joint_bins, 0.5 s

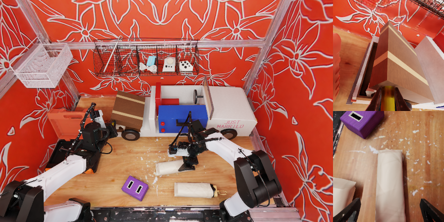R joints 22 89 55 -46 -36 -73, 229 -105 84, -10 60 -80, 99 14 -1, 87. L joints -15 72 34 18 -7 -25, 386 223 183, 93 -12 -34, 1 -93 36, 18. Camera -127 -54 874, 65 1 -76, 0 -100 -1

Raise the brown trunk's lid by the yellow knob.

128 128 128 128 128 128 242 88 141 170 85 67 170 33
